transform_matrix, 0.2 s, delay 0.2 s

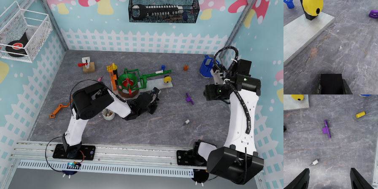R 238 -336 230, 48 8 -87, 15 -99 -1, 59. L 313 -97 19, 66 -55 -51, -64 -77 0, 26. Camera -198 -32 845, 56 2 -83, 5 -100 1
right matrix: 0.863 0.146 0.484 0.238 0.125 -0.989 0.076 -0.336 0.490 -0.005 -0.872 0.230; gripper: 0.059
left matrix: 0.388 -0.642 0.662 0.313 -0.329 -0.767 -0.551 -0.097 0.861 -0.004 -0.508 0.019; gripper: 0.026

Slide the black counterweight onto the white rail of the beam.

right matrix: 0.863 0.146 0.484 0.238 0.124 -0.989 0.077 -0.336 0.490 -0.006 -0.872 0.230; gripper: 0.060
left matrix: 0.392 -0.644 0.657 0.313 -0.333 -0.765 -0.551 -0.096 0.857 -0.003 -0.514 0.054; gripper: 0.000
